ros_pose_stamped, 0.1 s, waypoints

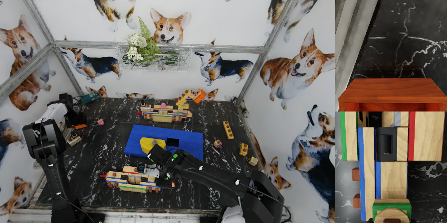R 164 -27 91, 2 28 -96, 100 -7 0, 30. L 494 493 26, 24 10 -97, 39 -92 0, 64. Camera -49 -51 803, 65 0 -76, 2 -100 2
right_pose: {position: {x: 0.1643, y: -0.0266, z: 0.0907}, orientation: {x: -0.724, y: -0.675, z: -0.106, w: 0.097}}
right_gripper: {position: 0.0302}
left_pose: {position: {x: 0.4940, y: 0.4935, z: 0.0263}, orientation: {x: -0.972, y: -0.198, z: -0.127, w: 0.024}}
left_gripper: {position: 0.0636}

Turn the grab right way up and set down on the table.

right_pose: {position: {x: 0.1637, y: -0.0276, z: 0.0789}, orientation: {x: -0.727, y: -0.675, z: -0.088, w: 0.092}}
right_gripper: {position: 0.0000}
left_pose: {position: {x: 0.4946, y: 0.4934, z: 0.0268}, orientation: {x: -0.972, y: -0.197, z: -0.127, w: 0.022}}
left_gripper: {position: 0.0230}
